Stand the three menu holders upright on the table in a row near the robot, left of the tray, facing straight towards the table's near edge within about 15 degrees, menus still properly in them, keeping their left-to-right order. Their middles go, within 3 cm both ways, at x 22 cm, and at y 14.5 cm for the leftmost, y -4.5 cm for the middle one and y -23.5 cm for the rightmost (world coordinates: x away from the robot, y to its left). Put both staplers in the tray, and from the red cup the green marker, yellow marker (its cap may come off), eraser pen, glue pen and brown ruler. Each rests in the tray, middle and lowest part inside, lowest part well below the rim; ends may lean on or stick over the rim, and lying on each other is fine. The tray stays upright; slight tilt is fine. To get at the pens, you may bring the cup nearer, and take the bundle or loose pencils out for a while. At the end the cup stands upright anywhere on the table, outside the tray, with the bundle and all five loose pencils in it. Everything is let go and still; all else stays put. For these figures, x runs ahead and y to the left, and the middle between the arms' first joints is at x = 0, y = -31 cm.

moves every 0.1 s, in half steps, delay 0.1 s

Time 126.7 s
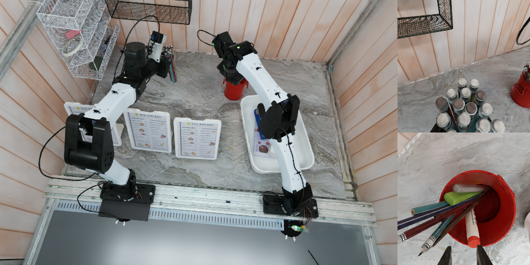C563 R538697419516590542568521430025 L478669416546533582587502450031

R498492500
R498492500
R500492500
R500490500
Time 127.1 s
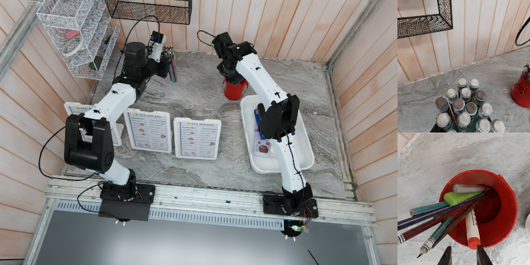C563 R538697419516590542568521430025 L478669416546533582587502450031

R500490498
R500488500
R500488498
R500490500
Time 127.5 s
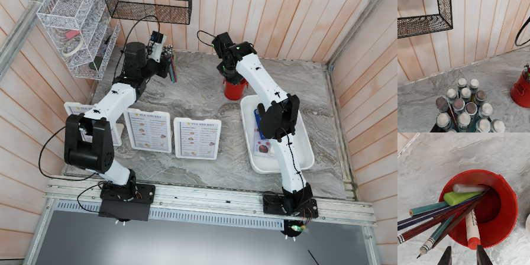C563 R538697419515590542568521430025 L478669416546533582587502450031

R500492500
hold
hold
hold
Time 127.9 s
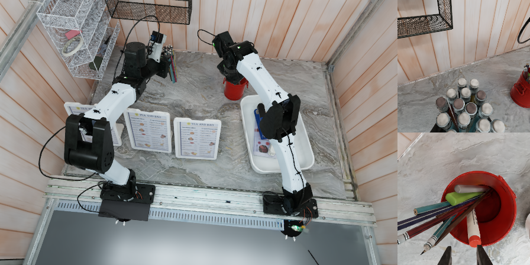C563 R538696419515589542568522430025 L478669416546533582587502450031

R508504497490488499500
R516506496481476496500
R514510499481476496500
R516534496479480494500
R511570493477486490500
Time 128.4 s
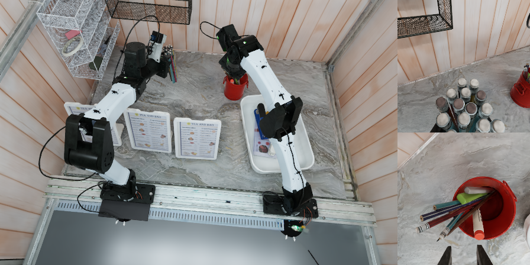C563 R539689420509589544573523436025 L478669416546533582587502450031

R506582495479490490500
R502588504483494492500
R501584514489496495500
R500576520494496499500
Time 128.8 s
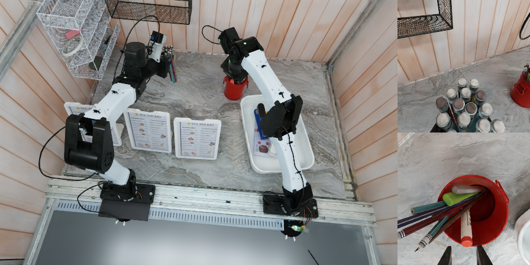C563 R541696418511592537576516437025 L478669416546533582587502450031

R500566520
R500540518
R500524516
R499514510
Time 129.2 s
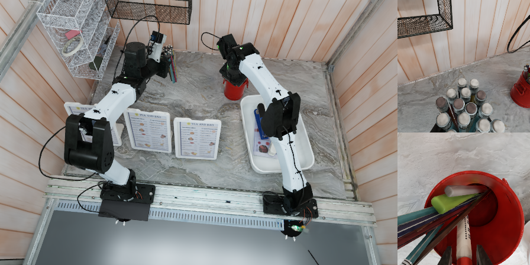C563 R540703420511593536577515438025 L478669416546533582587502450031

R501514506
R500516504
R502516502
R502516502
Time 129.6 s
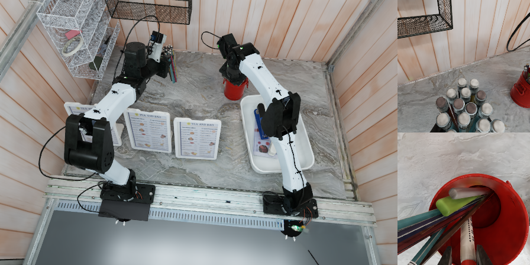C563 R540703420510592537577516438025 L478669416546533582587502450031

R502516502
R502512500498500498495
R500512500498500498495
R500510500498500498490
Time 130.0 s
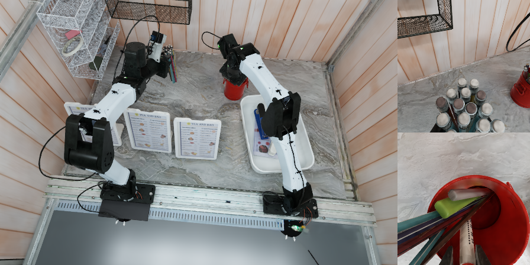C563 R540704421510593536577516438021 L478669416546533582587502450031

R500510500498500498490
R500510500498500498492
R500510500498502498493
R500510500498500498495
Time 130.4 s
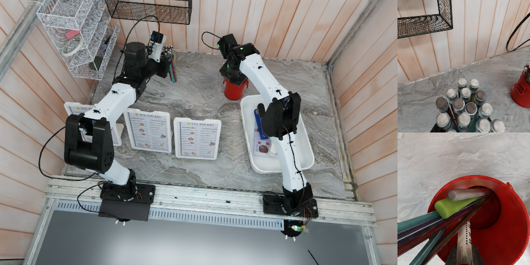C563 R540704421510593537577516438014 L478669416546533582587502450031

R500510498498500498495
R504490500498502498505
R506472499500502500500
R505450489506502501500
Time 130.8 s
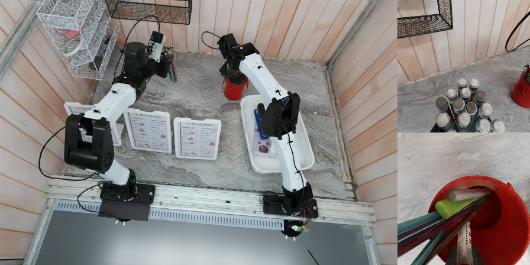C563 R540704421511593536577515438014 L478669416546533582587502450031

R503428476513500505500
R502404464517502506500
R502378462521502508500
R494356460525502509500
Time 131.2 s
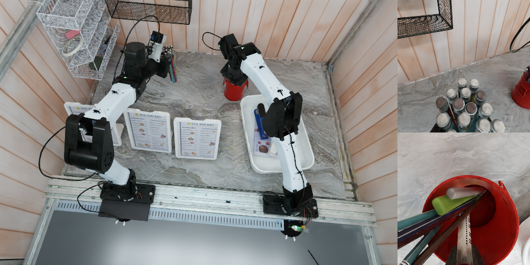C563 R542701418511593535577514438014 L478669416546533582587502450031

R491350455523502508500
R497360448519504506500
R502370445519504504500
R509382447517504504500
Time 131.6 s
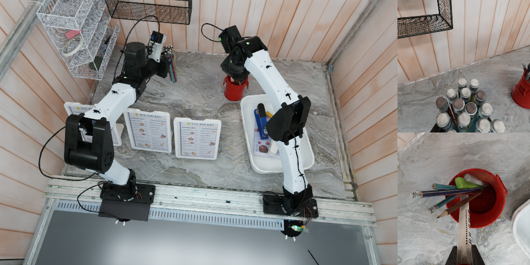C563 R539685412507590542577521440014 L478669416546533582587502450031

R513390450517504504500
R512412465515506505500
R510432477513504505500
R507444485513504505500
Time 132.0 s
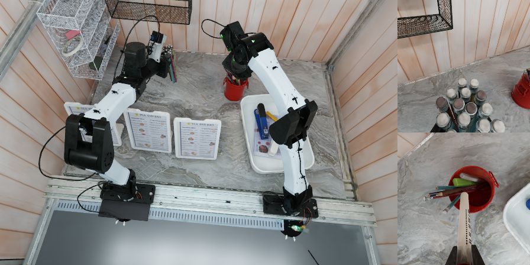C563 R539678408507590544577523440014 L478669416546533582587502450031

R507446487513504505500
R507446487513504505500
R507446487513504505500
R505450489512502503500
